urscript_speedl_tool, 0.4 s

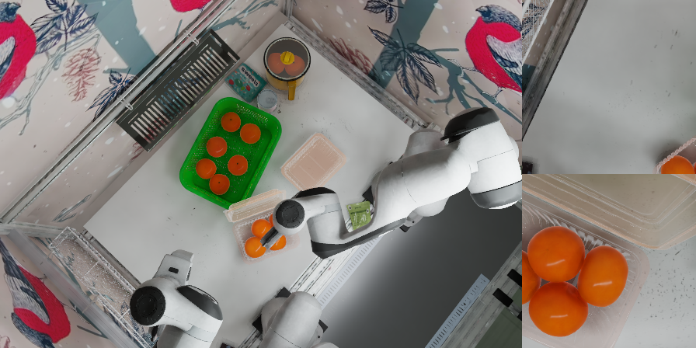R 88 1280 89, 4 100 0, 70 -2 71, 77. L -203 1071 -94, 0 100 1, 29 -1 96, 0. Camera 1523, 1 98 19, 100 -1 0

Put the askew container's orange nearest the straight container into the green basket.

speedl(in_tool([-0.036, -0.117, 0.017, -0.01, 0.01, 0.01]), a=5) # right
rq_move(0) # right
speedl(in_tool([0.000, 0.000, 0.000, 0.00, 0.00, 0.00]), a=5) # left
rq_move(255) # left
